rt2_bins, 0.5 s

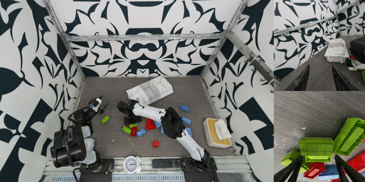R 260 92 24, 1 -1 -100, 37 -93 1, 78. L 347 271 212, 79 -61 4, -57 -75 -33, 57. Camera -97 63 884, 61 0 -79, -1 -100 -1

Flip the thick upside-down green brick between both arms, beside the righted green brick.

0 128 128 126 127 129 128 40 128 128 128 128 128 128 99
